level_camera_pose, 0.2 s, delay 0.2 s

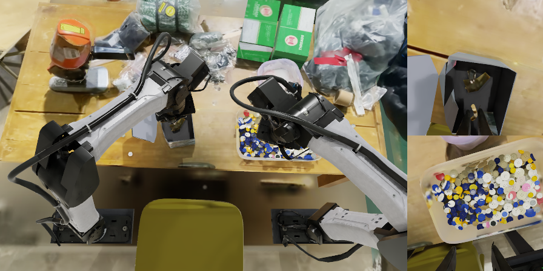R 182 691 235, 8 96 26, 96 0 -29, 36. L -80 749 316, -7 98 18, 97 2 26, 6. Camera 851, 0 95 32, 100 0 0
R546673309508596526596500471036 L480687329493598518597502526006

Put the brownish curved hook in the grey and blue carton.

R546673309508596525596500471036 L480700329494598517597501525000
